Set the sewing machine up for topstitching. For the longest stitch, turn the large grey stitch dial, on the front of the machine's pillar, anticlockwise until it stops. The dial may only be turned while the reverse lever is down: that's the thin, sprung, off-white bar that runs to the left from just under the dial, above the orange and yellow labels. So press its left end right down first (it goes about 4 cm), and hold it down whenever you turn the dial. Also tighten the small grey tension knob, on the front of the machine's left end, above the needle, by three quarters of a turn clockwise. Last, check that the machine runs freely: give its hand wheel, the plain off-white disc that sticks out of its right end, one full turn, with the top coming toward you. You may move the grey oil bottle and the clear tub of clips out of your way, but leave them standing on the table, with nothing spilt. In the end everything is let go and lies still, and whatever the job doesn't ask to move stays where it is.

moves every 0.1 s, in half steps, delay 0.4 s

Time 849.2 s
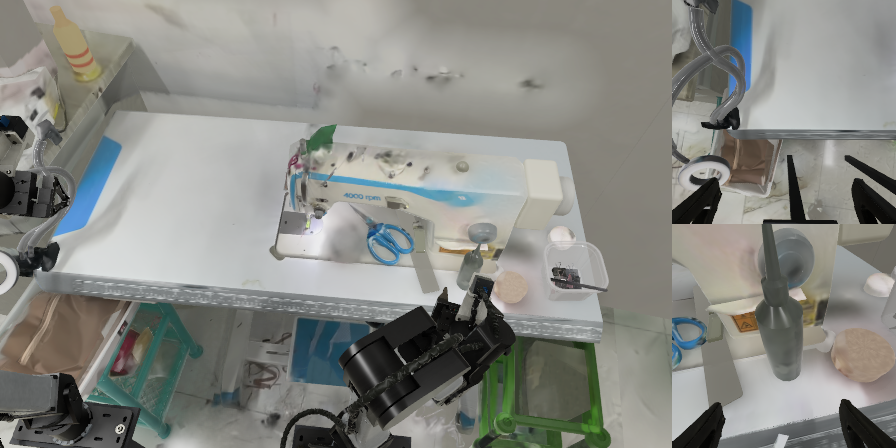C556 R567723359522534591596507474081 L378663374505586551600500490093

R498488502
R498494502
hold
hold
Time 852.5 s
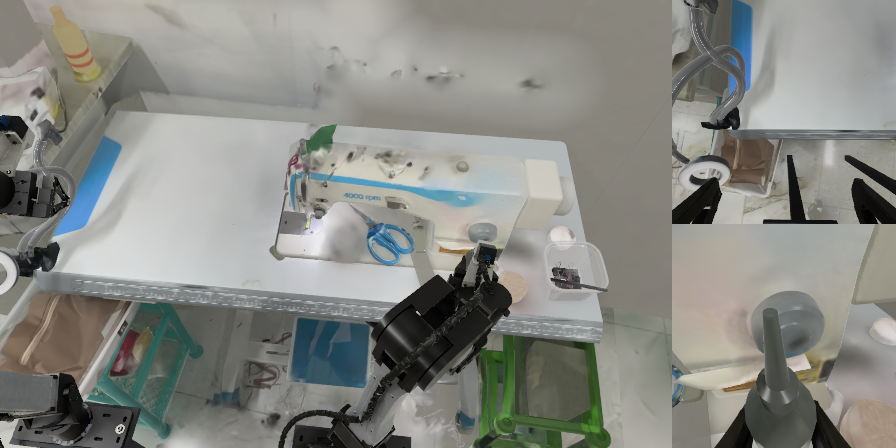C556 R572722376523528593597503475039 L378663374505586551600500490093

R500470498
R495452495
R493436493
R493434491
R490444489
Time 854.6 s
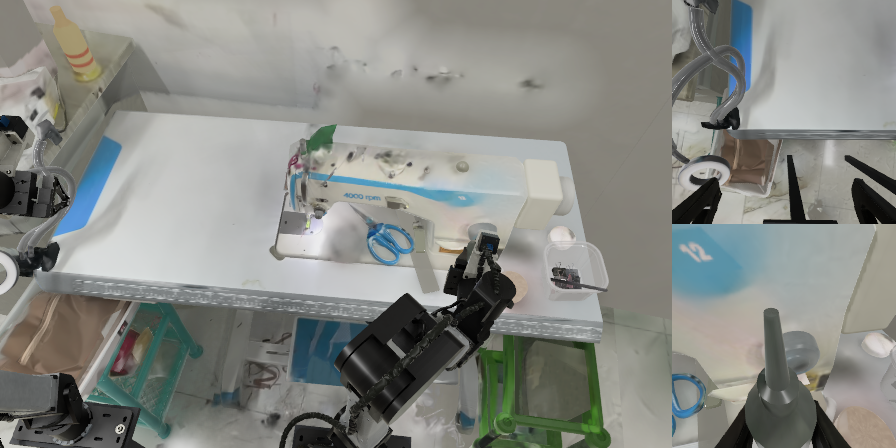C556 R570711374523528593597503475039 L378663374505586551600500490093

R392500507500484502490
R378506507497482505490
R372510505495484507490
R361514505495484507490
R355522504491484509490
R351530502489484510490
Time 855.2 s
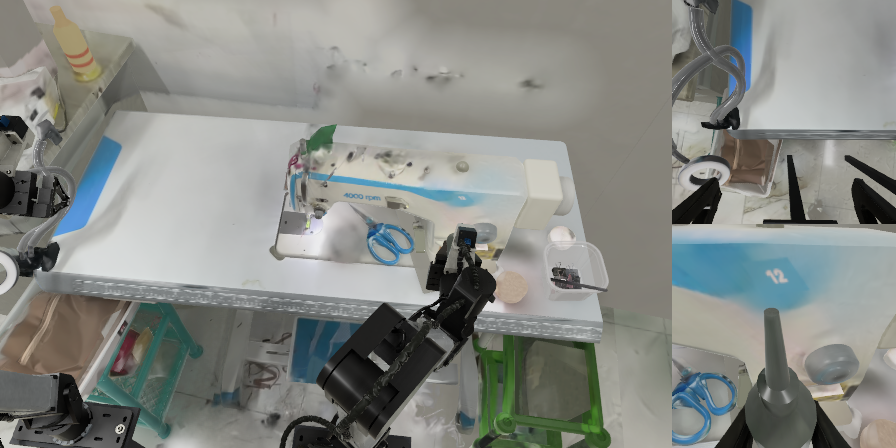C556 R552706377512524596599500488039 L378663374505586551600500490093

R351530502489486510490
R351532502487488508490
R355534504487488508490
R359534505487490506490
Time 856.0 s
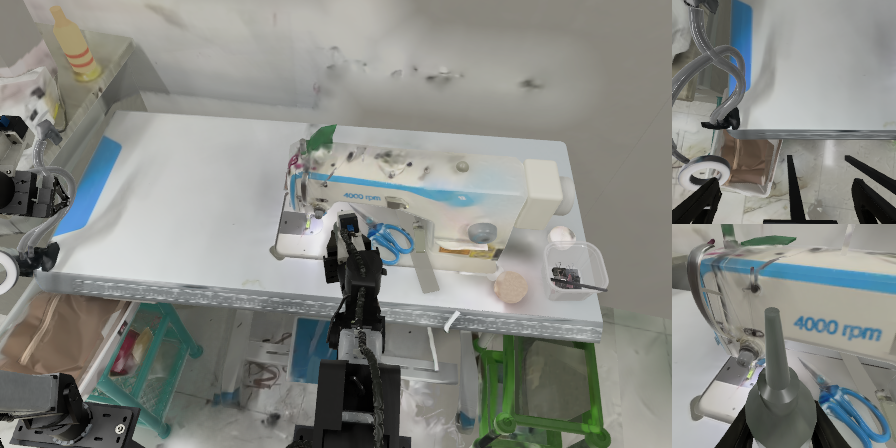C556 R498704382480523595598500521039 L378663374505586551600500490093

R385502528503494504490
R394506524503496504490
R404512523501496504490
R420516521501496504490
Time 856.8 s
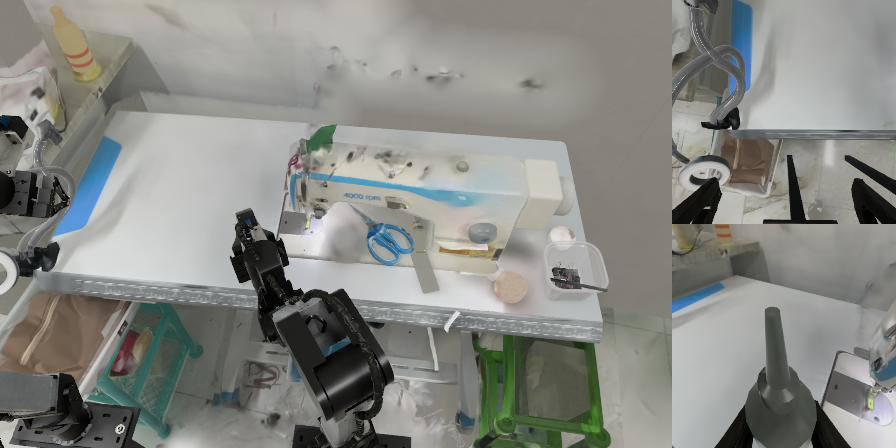C556 R454709386460528587591501541039 L378663374505586551600500490093

R499542506499506504490
R500532502501506504490
R502522500
R504516497
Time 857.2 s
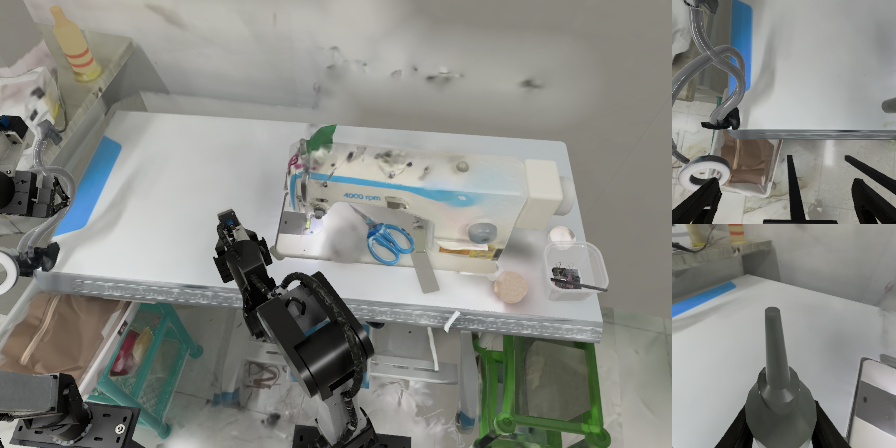C556 R449713387459528587590501543039 L378663374505586551600500490093

R504518497
R505522495496504501490
R505526495494504499490
R505524495494504499490
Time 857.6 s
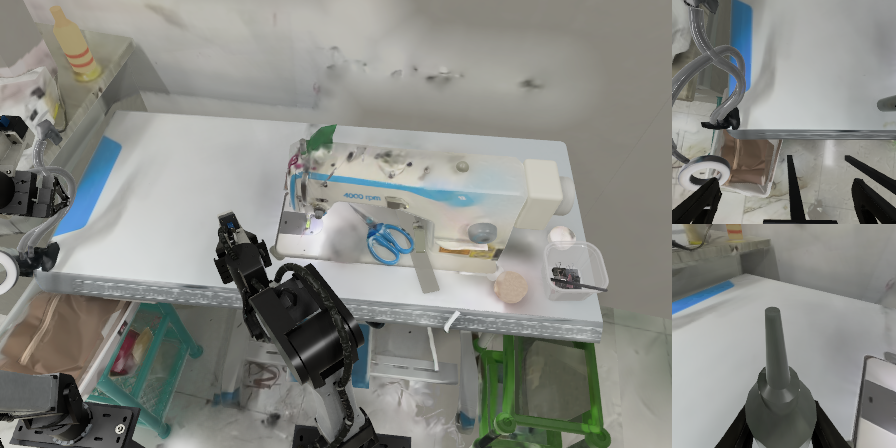C556 R448714388459525587591501542039 L378663374505586551600500490093

R505520495494502499490
R503514495
R502506498
R502504500
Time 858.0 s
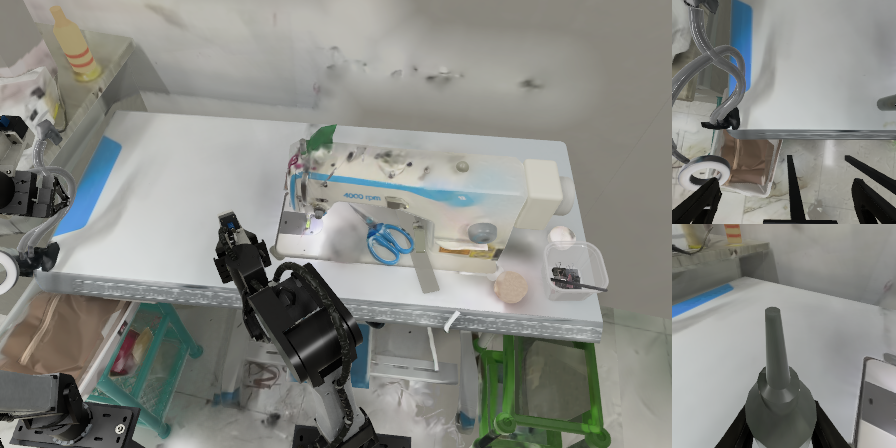C556 R448716388460526588591502541039 L378663374505586551600500490093

hold
hold
R500512500
R500520500
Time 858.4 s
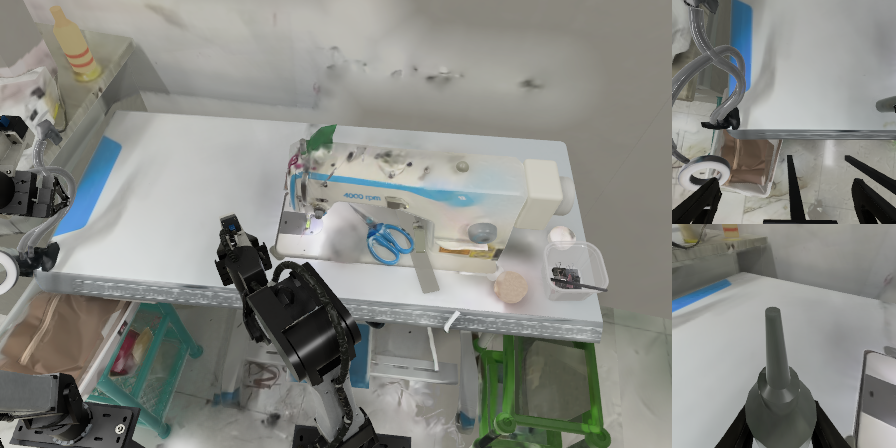C556 R449717388460527588591503541039 L378663374505586551600500490093

R500526500
R500522500
R500506500
hold
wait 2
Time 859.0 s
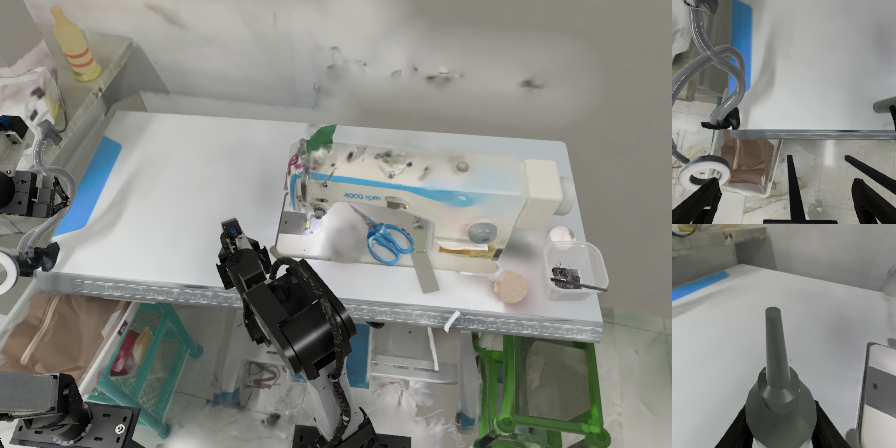C556 R449721387460529587591502541039 L378663374505586551600500490093

R500500500502500500540
R500500500502500500540
R500502500500500500540
R500508500498500498517
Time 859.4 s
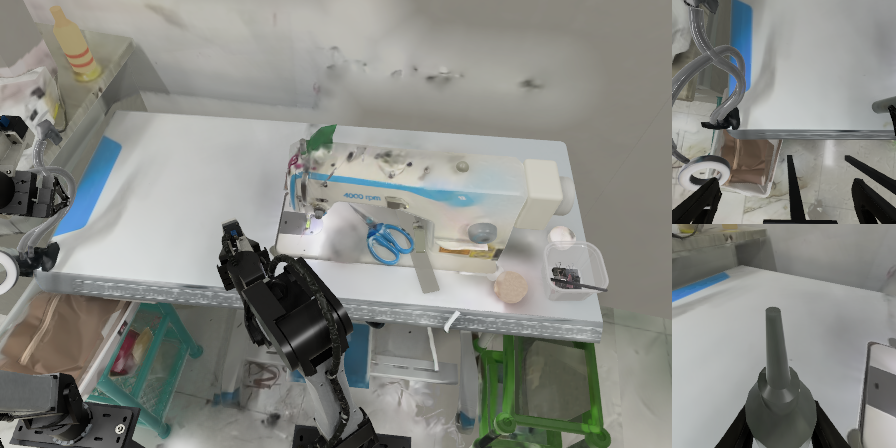C556 R449721387460528587591502541039 L378663374505586551600500490093

R502510498497500496509
R502508498
R502506498
R500506498
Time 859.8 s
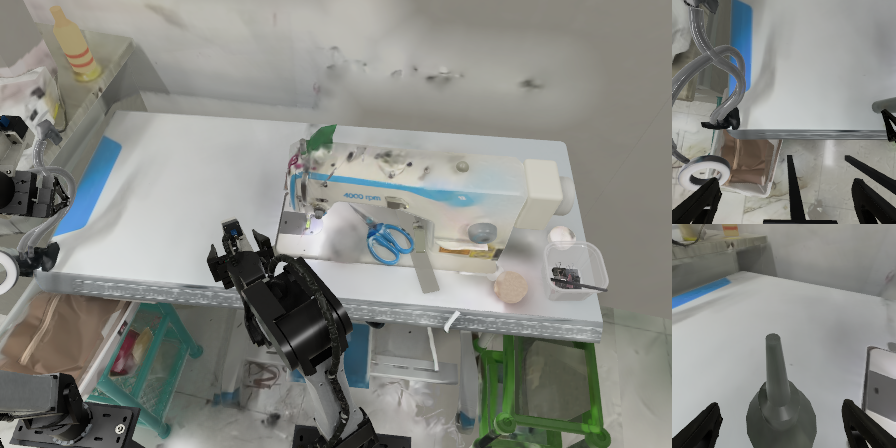C556 R449720388460526588591503541093 L378663374505586551600500490093

R500506500
R500506498
R500506498
R500504498
R508496483
R517490465
R534476451
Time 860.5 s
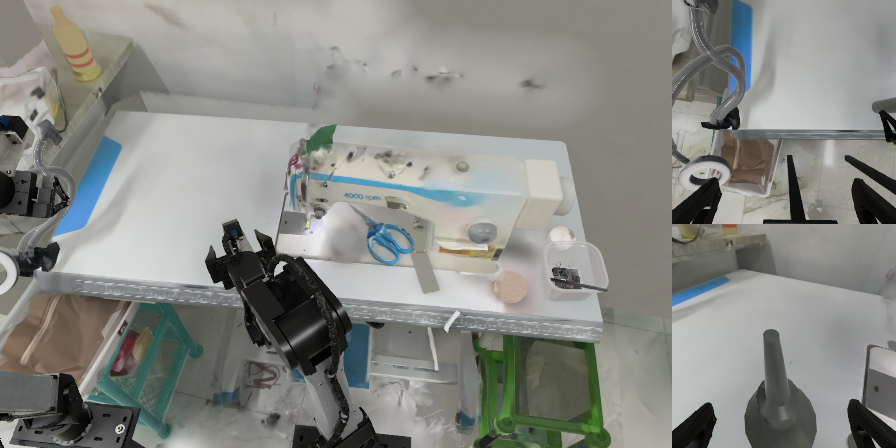C556 R449721388460527588591503541093 L378663374505586551600500490093

R543450448506500503500
R561434455510506511500 L524500501504504497460
R577436461510510517500 L551500501507508495460
R597444473509514521500 L581502501511514492460
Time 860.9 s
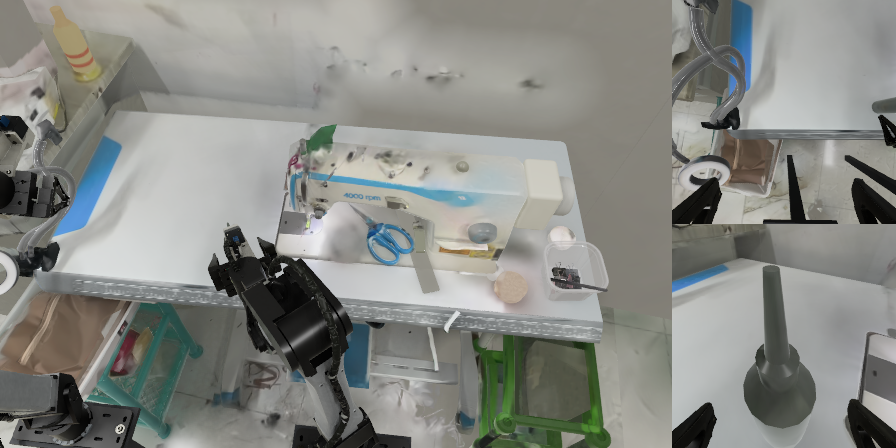C556 R452724382461532586591501541093 L378663374505586551600500490093

R608448481507516525500 L597498499515514490460
R616446490508516529500 L609496501520516487460
R616448494508514531500 L616498504522514487474
R619456498506514531500 L628504509524514485492
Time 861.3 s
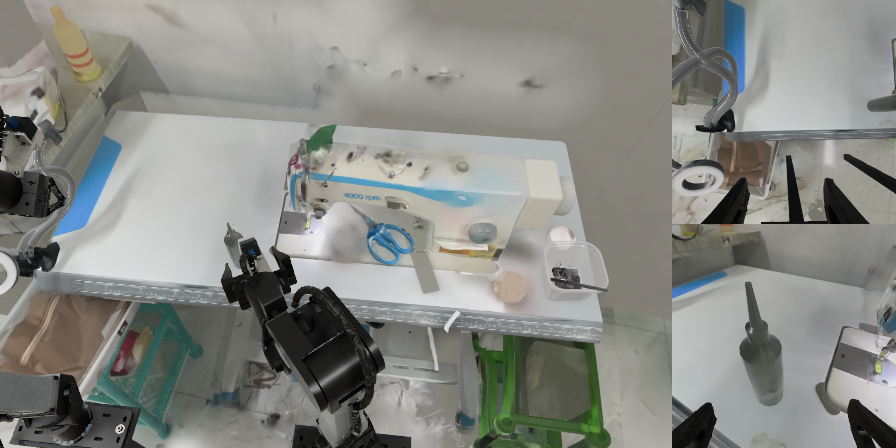C556 R464717374465527589593503536093 L385664374510586551599498484045

R619464498506510531500 L637506514526514482500
R619470498507508533500 L646510517530516480500
R617474496509506533500 L652510520531516478500
R615470497511504533485 L660512521535516475500
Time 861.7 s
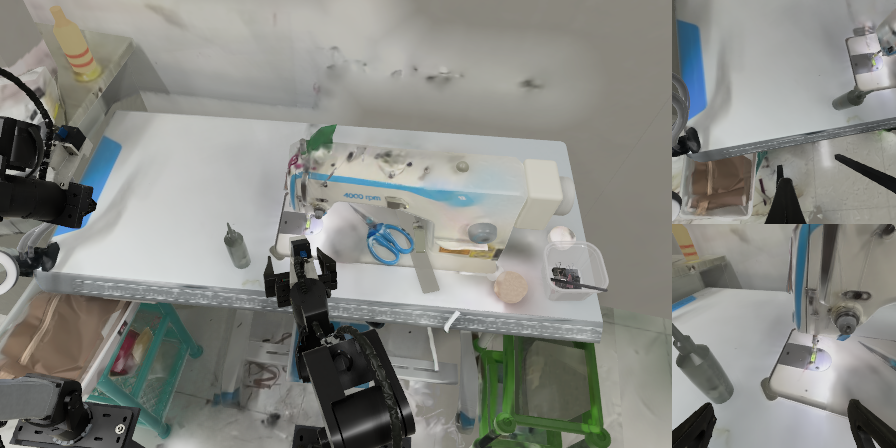C556 R487711374477520595597513521093 L406666373522581554595495469000

R613466499514504532485 L667512524537518473500
R611466501516502532492 L675520527536520471500
R612460507520502530500 L682528530536522471500
R614452511524502525500 L688528529536524469500
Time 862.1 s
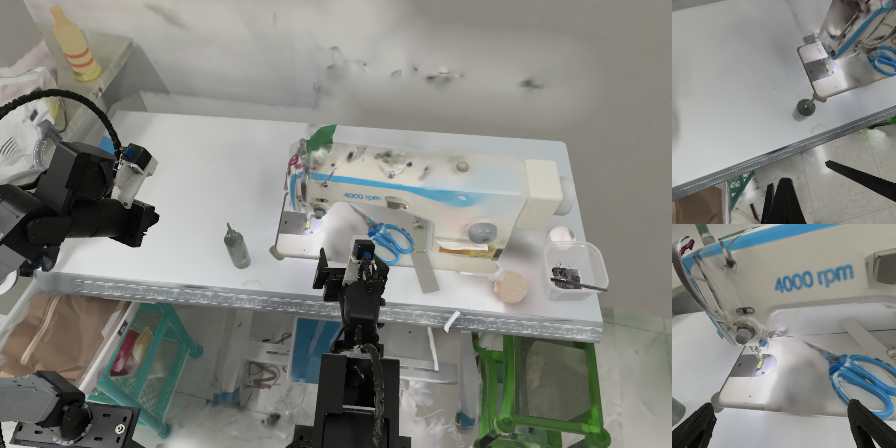C556 R512710374490517598596528505086 L431673371536574557588493453000

R614452509525504521500 L690524529538524467500
R610458507523504519500 L691522526538526465500
R608466506521506517500 L691522525540528464500
R602472506518506516500 L687522523540532464500
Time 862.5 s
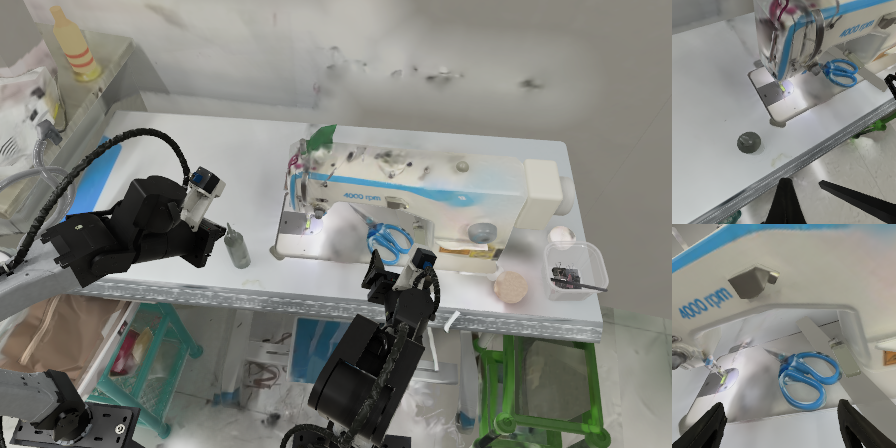C556 R535712373499516599590544494078 L459683371552564557578492438000

R598478505516506516500 L685520521540534466500
R590484506514504512500 L684508519540534464500
R584490507514504510500 L688490519539536460500
R570492509511500505500 L682482518537536461500
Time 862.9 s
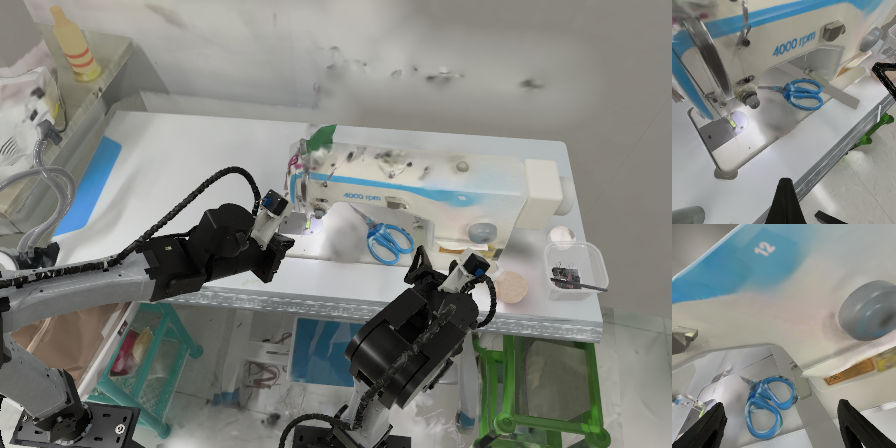C556 R555711373507510599583555489078 L488696373566551556568493427000

R562494508510496501500 L672486517536534465500
R537486505510494497500 L656492517527526474500
R519482504508494497500 L643500515518518481500
R502478502507494495500 L627502515513512488500
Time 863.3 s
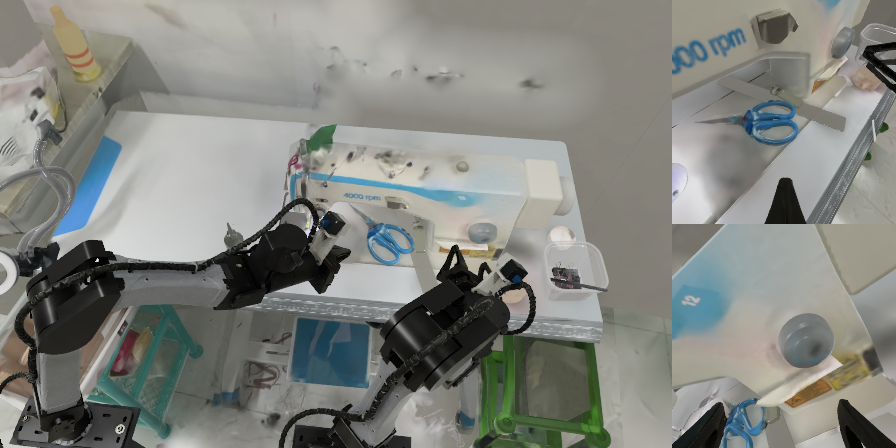C556 R569714374512508599577562485078 L514707377578537550555497417000

R502478502507494495500 L615508515507508493500
R502478502507496495500 L593522518504506501500
R504480501505496495500 L579532519501504506500
R504482501505496495500 L546538510499502508500
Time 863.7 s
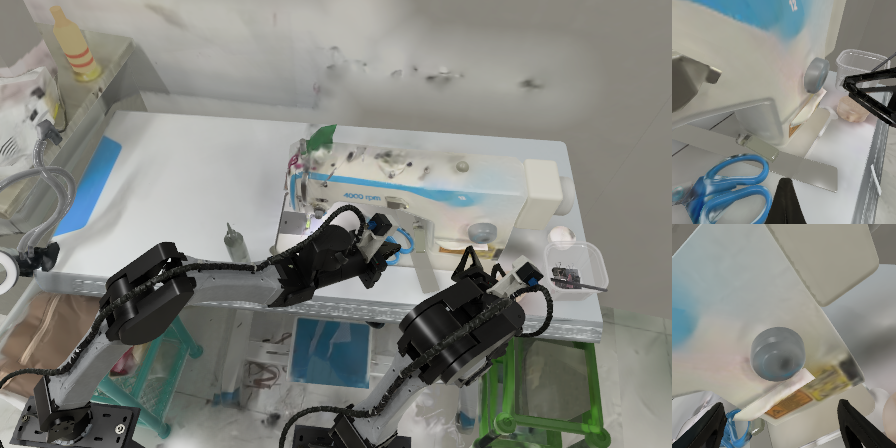C556 R573715375512507599577563486078 L538708382586522546547499412000

R504488499 L522536499497502510500
R502492500 L505534491497502510500
L507522491499504506500
L509514491
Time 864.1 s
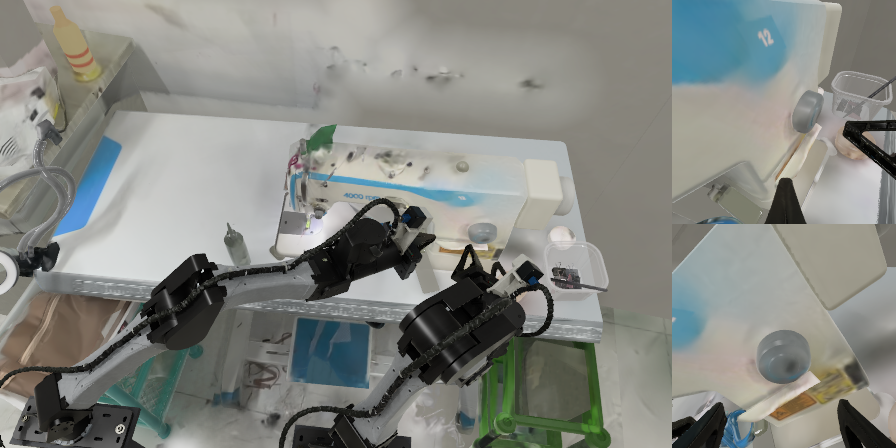C556 R573713375510505599578562489078 L552708386587518545546500411000

L509510493
L507508493
L505508495
L501506496
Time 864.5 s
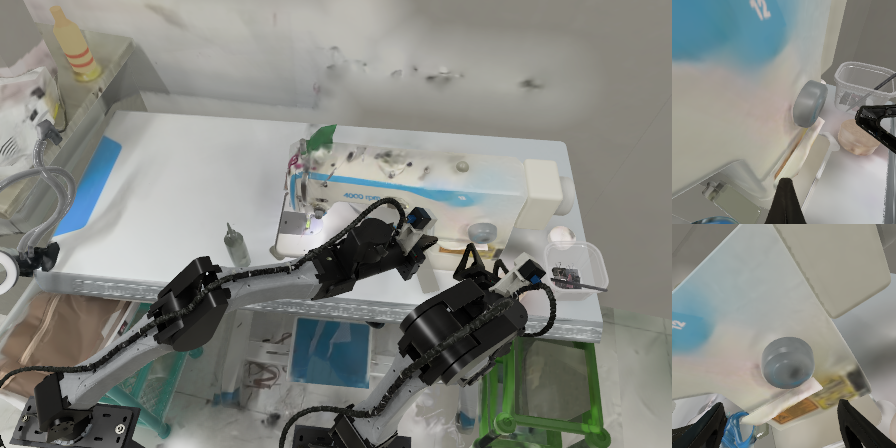C556 R574712375509503600579561491078 L552711386587522545546500411000

L502502498
hold
hold
L509502507
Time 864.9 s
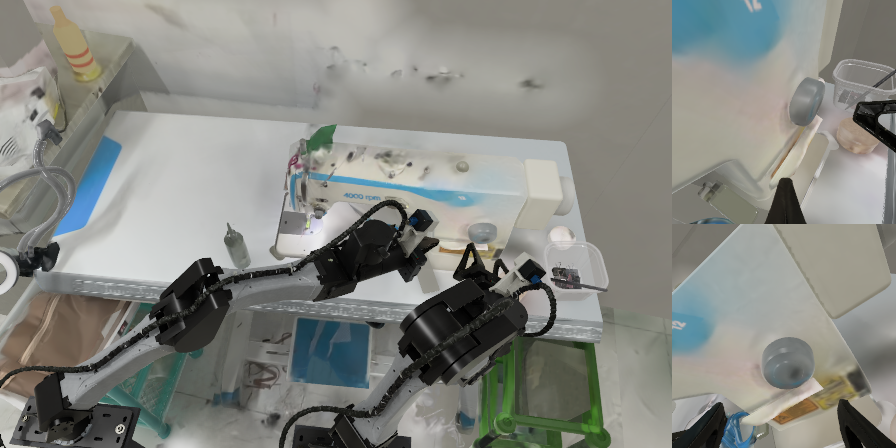C556 R574712375509503600579561491078 L553712385587522544545501411000

L520506515
L525522519
L521544519
L508566515497498506500
L502574514497498506500
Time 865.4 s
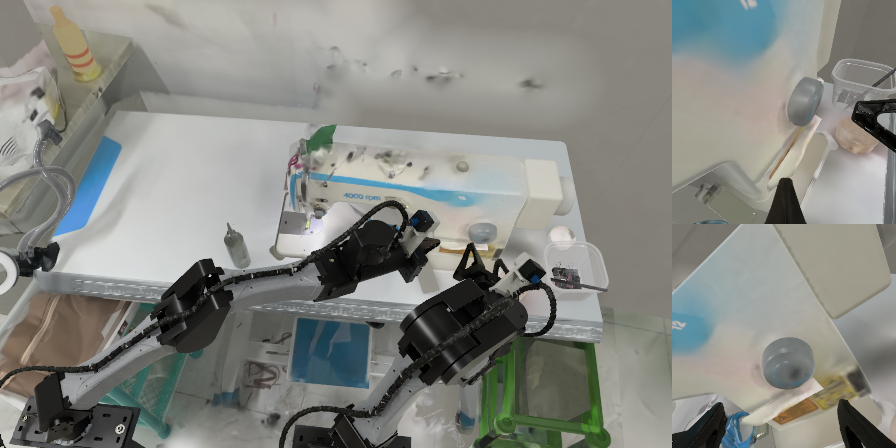C556 R574712375509503600579561491078 L554711386587521544545501411000

L495566511497498506500
L493560511497496506500
R501504510 L491566509497496508500
R502506518 L489570510495496509500
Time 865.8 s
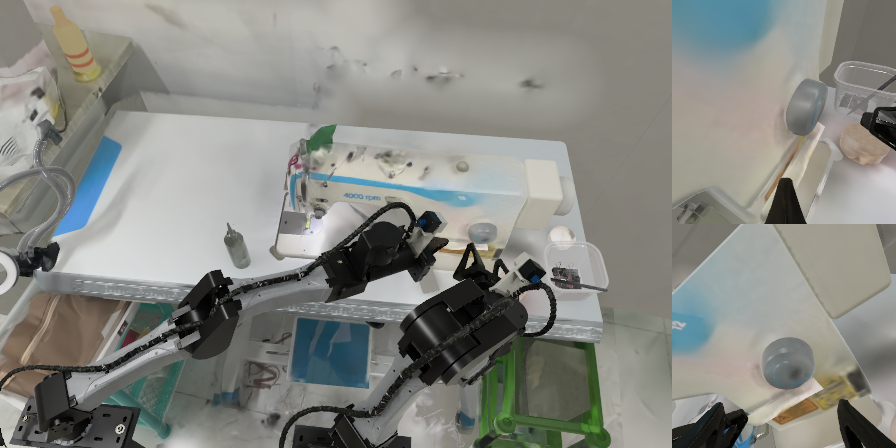C556 R574712375509503600579561491078 L558717387588519543543501410000

R505510534 L487572512495496511500
R504512548 L486576514494494513500
R504510556 L486582514494494515500
R504510556 L484576516494494513500
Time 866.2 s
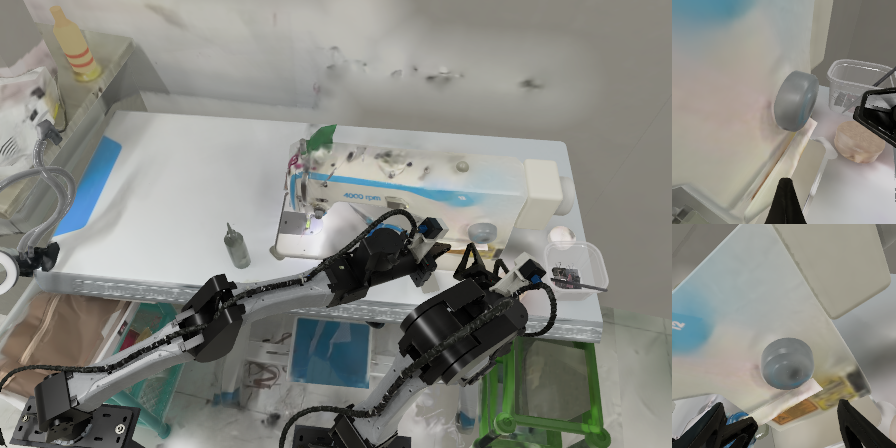C556 R575712376509503600579561491078 L560717385590515541542500409000

R504508546 L486550518497492508500
R505508538497504505500 L489518520499492504500
R503508524497504505500 L489504520500492502500
R502506512496504503500 L491502519500492500500
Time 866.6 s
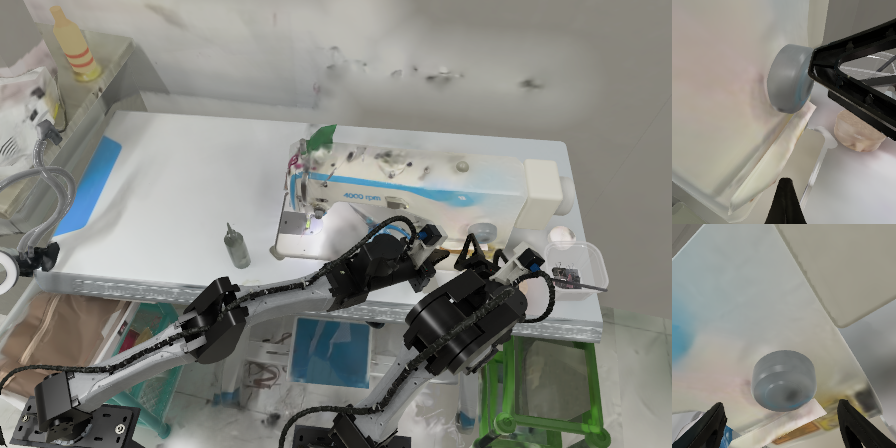C556 R575713384508503600579560492078 L559726384589521540541500409000

R499508506 L491502519500494500500
R499508504 L491500519500494500500
R497506505 L490500517500494500500
R497504505 L492500515
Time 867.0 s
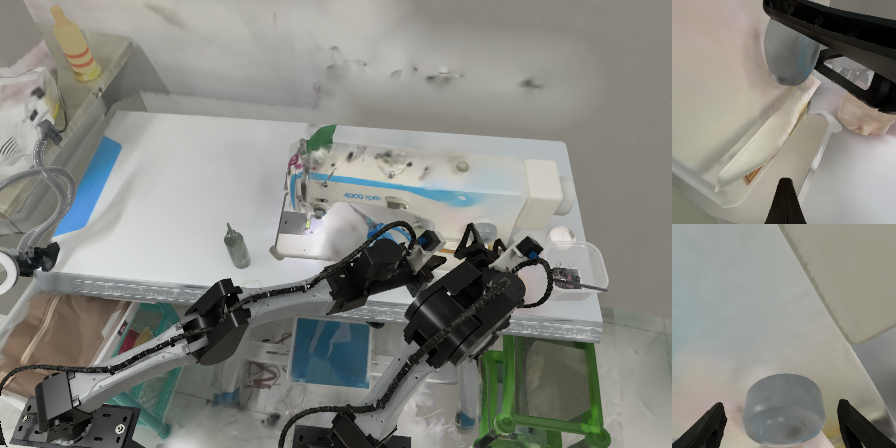C556 R576714388509503600579561491078 L559728384589522540541500409000

R496504503 L493502511
R496502503 L497502506
hold
hold
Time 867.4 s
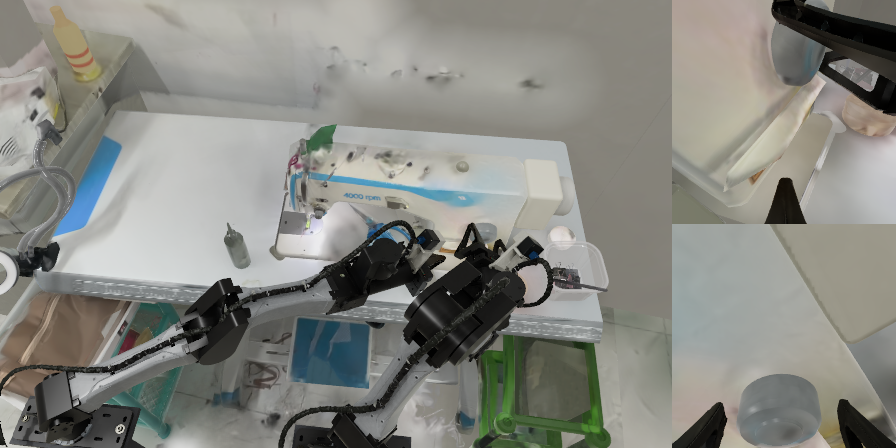C556 R576714388510504599578561490078 L558728386588522542543501410000

hold
hold
L491498493
L482494488
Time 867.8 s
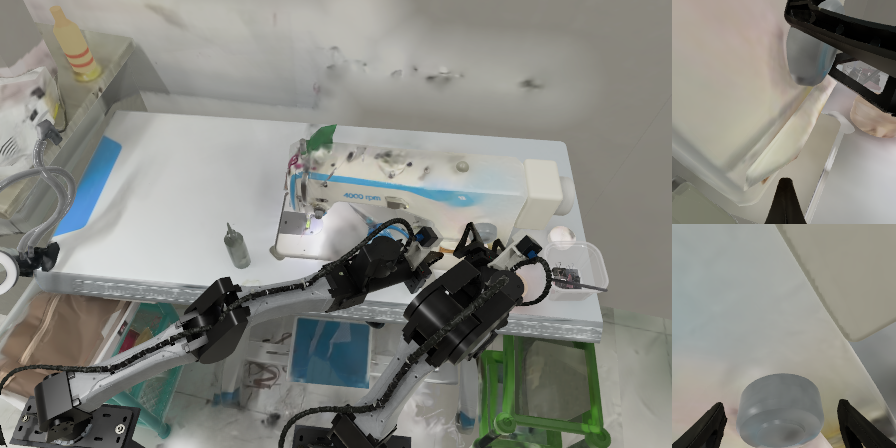C556 R576714389510505599578561489078 L558728387587522543544501410000

L474478485
L472472484
L474458485
L478442489
L487428496
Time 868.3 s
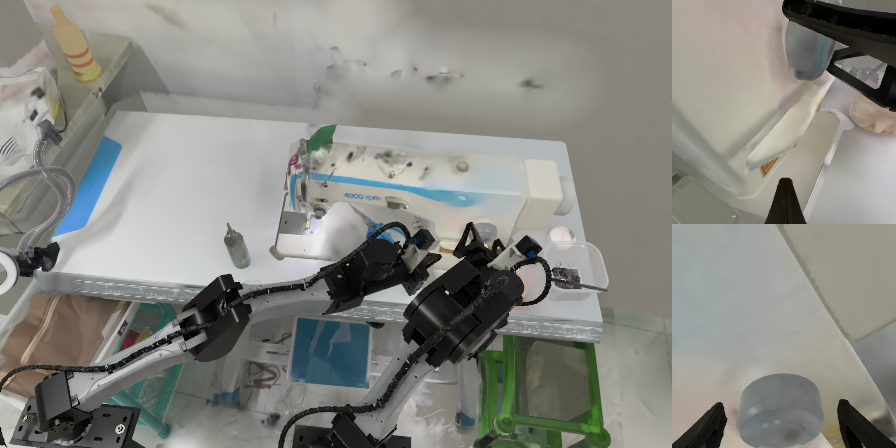C556 R576714389510505599578561489078 L556729386588521543544502410000

L496412501
L503398508501500494500
L508390513501500492500
L515392520503500492500
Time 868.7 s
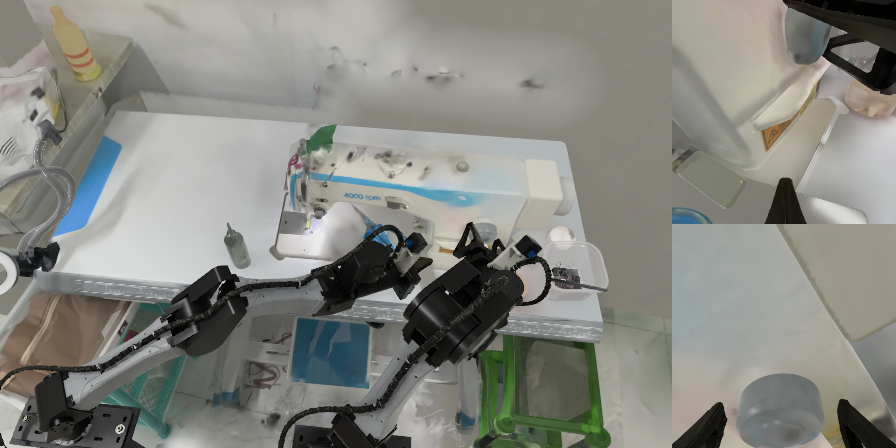C556 R576714389510505599578561489078 L551730384587525543544502410000

L521394523503500490500
L516416516503502492500
L507458507
L500506498497502505500
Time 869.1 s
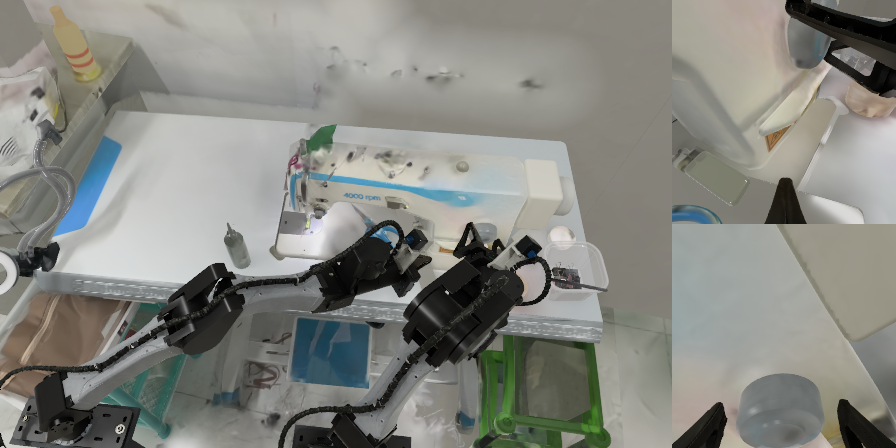C556 R576714389510505599578561489078 L552725385586526543544502410000

L499516496495502507500
L499510496
L501508496
L502504498
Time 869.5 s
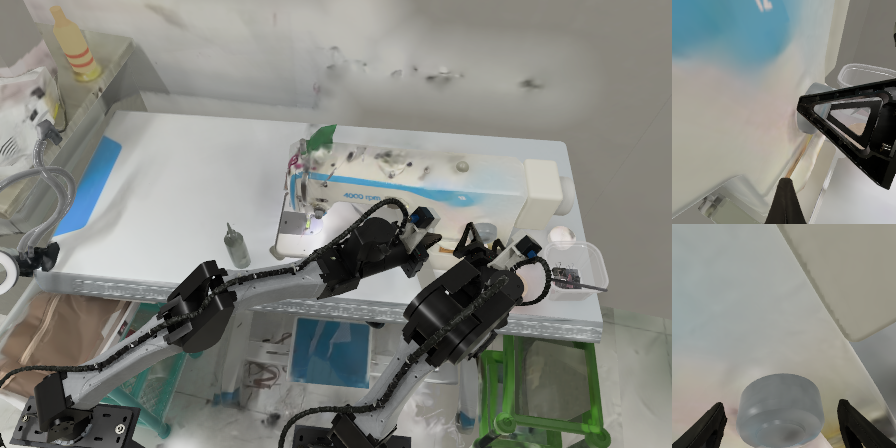C556 R576714389510505599578561489078 L554713388587520545545502411000

hold
L502498498
L502494500
L502494500
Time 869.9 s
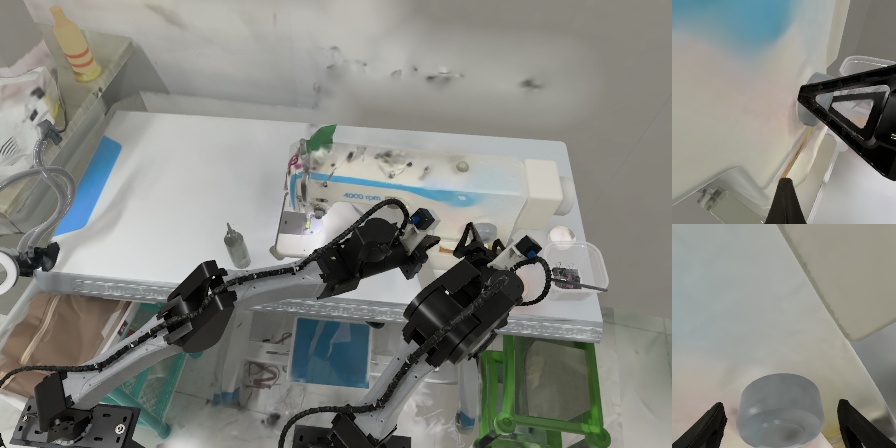C556 R576715388510505599578561489078 L554714388587523544545502411000

L502494500
hold
hold
hold
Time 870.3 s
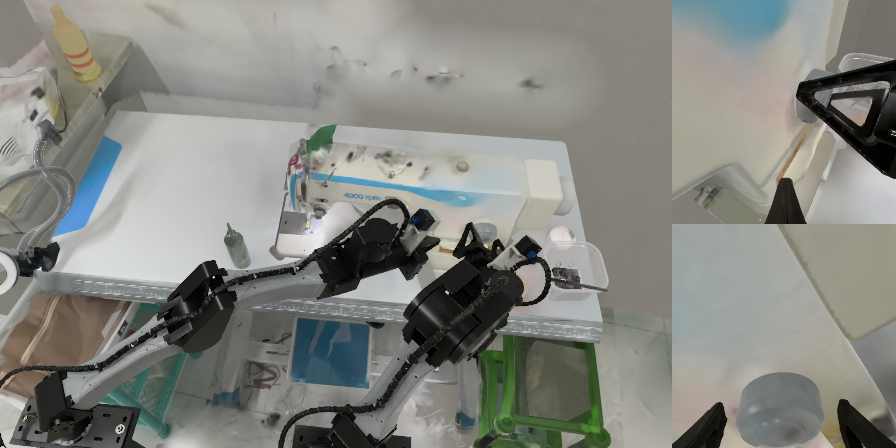C556 R576715388510505599578561489078 L554714388587523543544501410000

hold
L507500505
L515498508
L517508510
L513524508
L506544503497500506500
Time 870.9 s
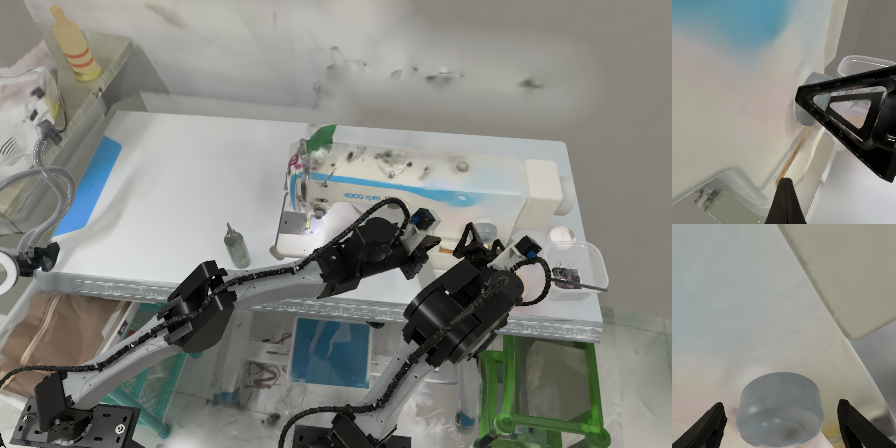C556 R576715388510505599578561489078 L554714388587522543544501410000

L500556500497500506500
L498558498497500506500
L496556499
L496566499497500506500
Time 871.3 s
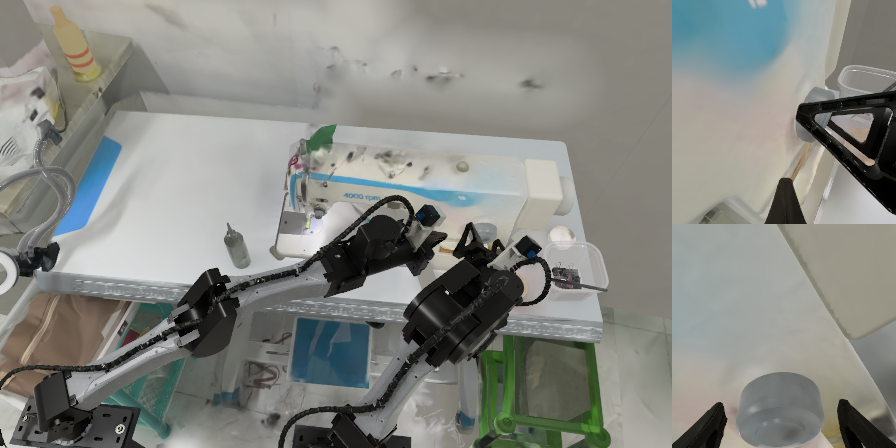C556 R576715388510505599578561489078 L558714389588519544544501410000

L496576499495500509500
L495580497495500511500
L494586497494500513500
L494592497492500515500
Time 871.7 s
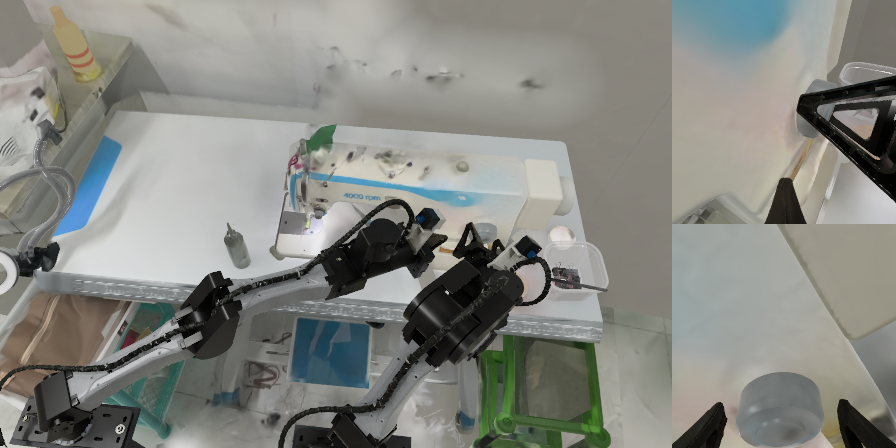C556 R576715388510505599578561489078 L558715390588517544544501410000

L492598497490500517500
L491604495491500519500
L491608495489500522500
L491606495489500522500
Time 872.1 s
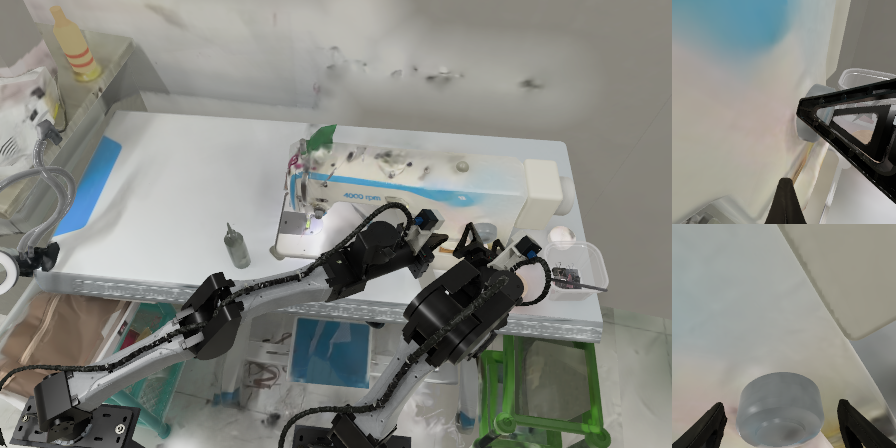C556 R576715388510505599578561489078 L558714390589512544544501410000

L489606495489500524500
L489602495489500524500
L489596495489500522500
L489596495489500522500
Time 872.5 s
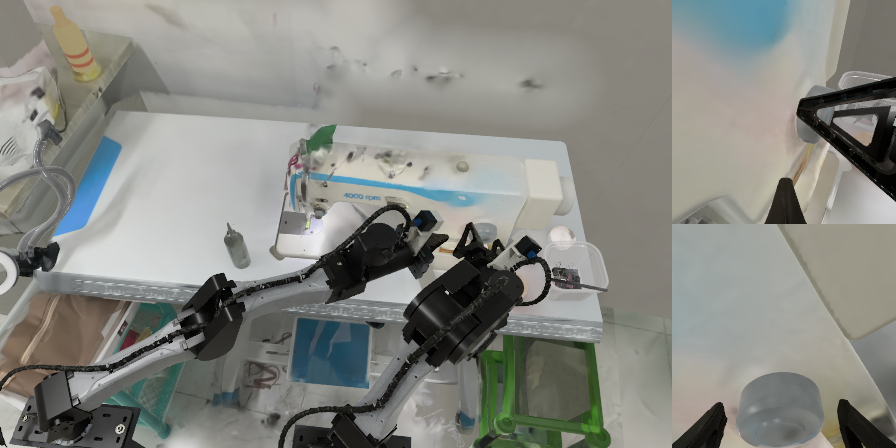C556 R576715388510505599578561489078 L558715390589511544544501410000

L489596495489500522500
L489592495489500522500
L491580495491500519500
L494560497492500515500
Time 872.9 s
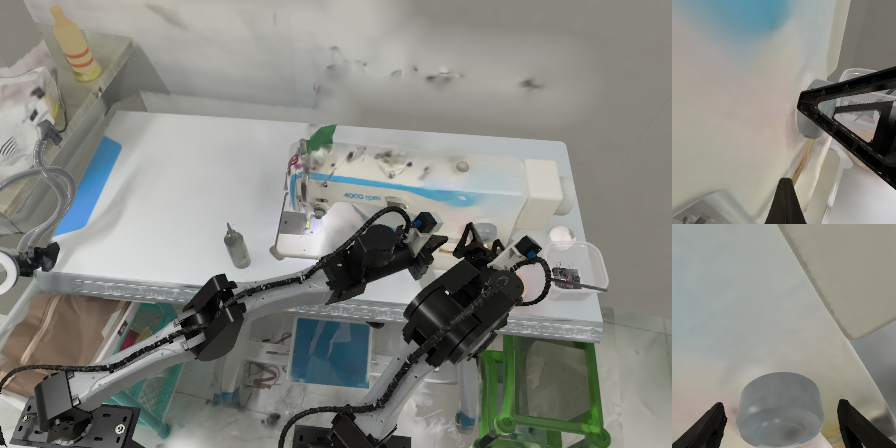C556 R576715388510505599578561489078 L558717390589511544544501410000

L494538499495500511500
L496520499497500506500
L496516501497498506500
L496516501497498506500
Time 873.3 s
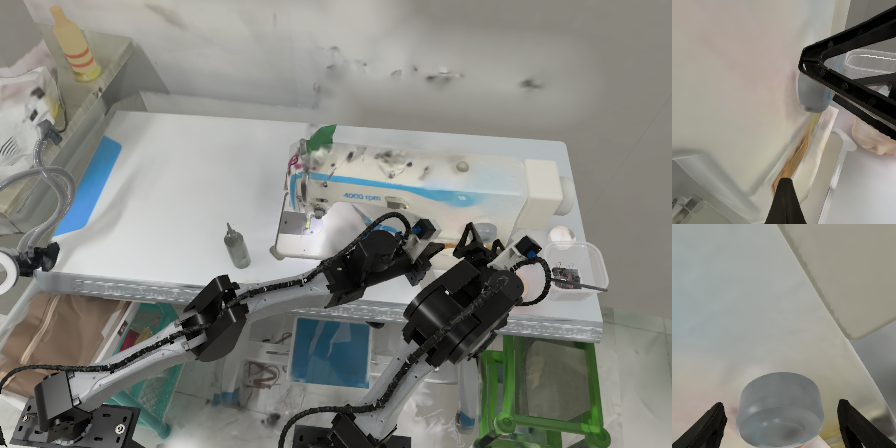C556 R576715388510505599578561489078 L558725389588518543544501410000

L498516498497500506500
L496516501497500506500
L496516501497500506500
L496516501497500506500
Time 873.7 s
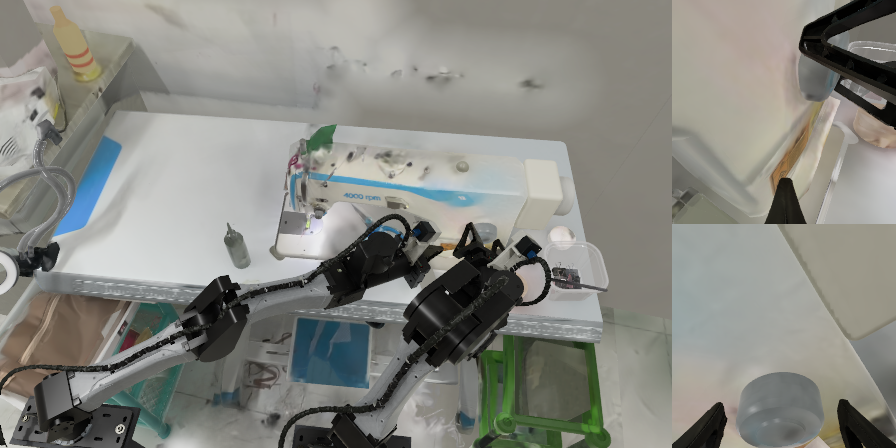C556 R576715388510505599578561489078 L557725389588518543544501410000

L498516498497500506500
L496516501497498506500
L498516500497500506500
L498516498497500506500
R500500500500500500468 L498514500497500506500
R500500500500500500468 L498514500
R502500500500500500483 L498514500
R504502499500502502493 L498514500
R504500499500502502492 L498514500
R504500499500502502492 L498514500
R504500499497500466490 L498514500
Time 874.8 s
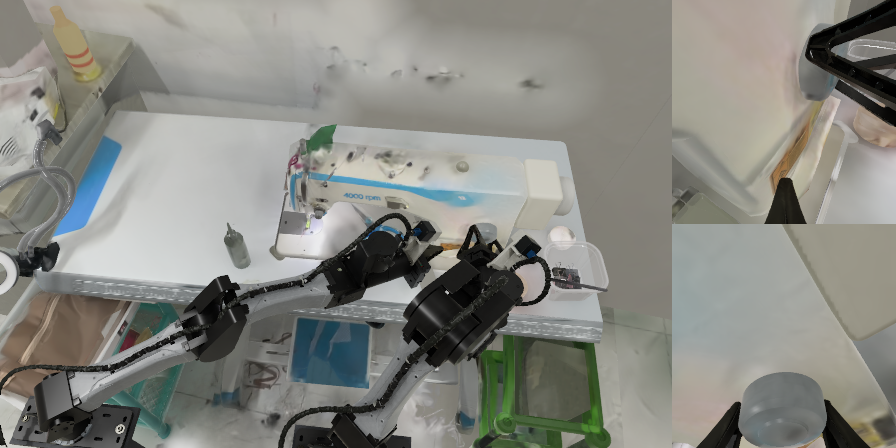C556 R575714388509504599579561490055 L557725389588519543544501410000

R502500500493498430490 L498512500
R504500499491498400490 L498512500
R502500500488496385490 L498512500
R502500500487496377490 L498512500
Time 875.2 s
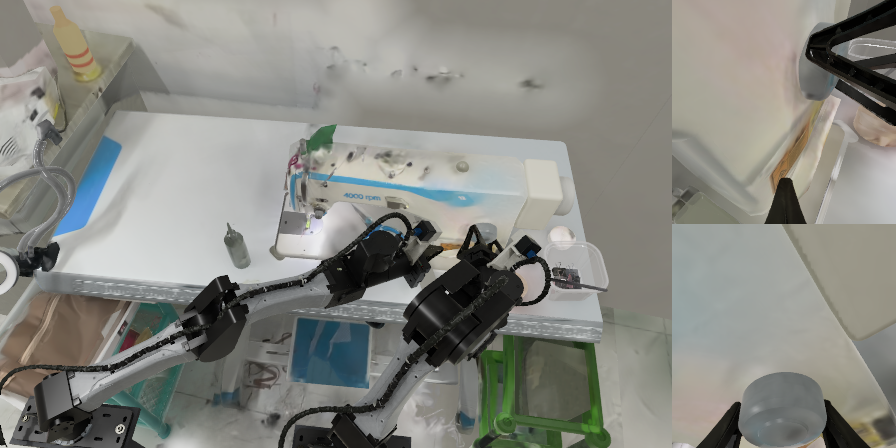C556 R575714388509504599580560490055 L557725389588519543544501410000

R504500499487496373490 L498514500
R504500499486494371490 L498512500
R502500500484494369490 L498512500
R502500502484492369490 L498512500
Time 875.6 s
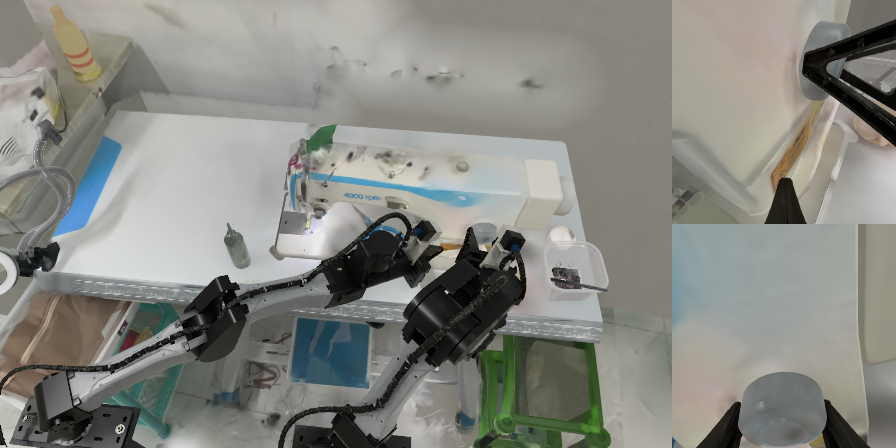C556 R576715388511504599598516489054 L557725389588519543544501410000

R502500502484492369490 L498512500
R502500502489494405490 L498512500
R501500504492494441490 L498512500
R501500504496496470523 L498512500
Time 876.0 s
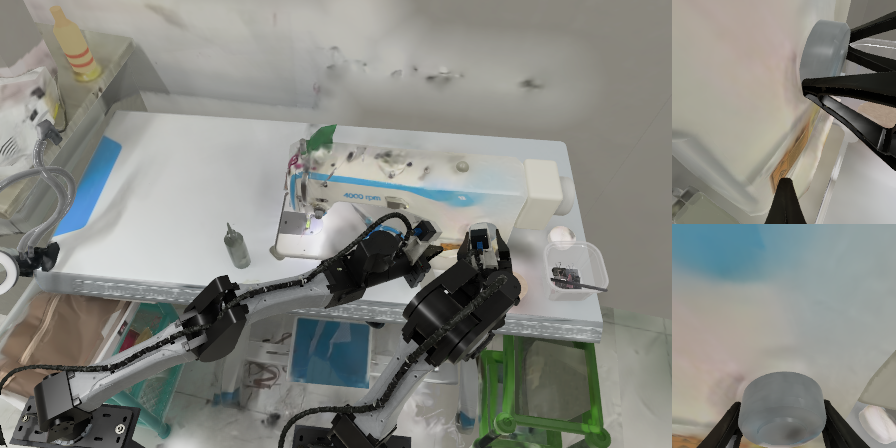C556 R577714388511505599589456492054 L557725389588519543544501410000

R503500504498496484523 L498512500
R502500502499496492516 L498512498
L498512500
L498512500
